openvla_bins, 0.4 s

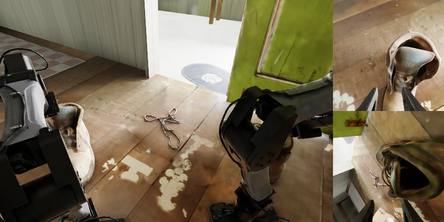R 357 39 611, -17 21 96, 12 97 -19, 42. L -395 9 633, -38 25 89, 85 -29 45, 37. Camera 639, 0 -79 -61

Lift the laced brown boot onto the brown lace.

125 142 147 128 124 127 115 117 134 150 128 129 128 101
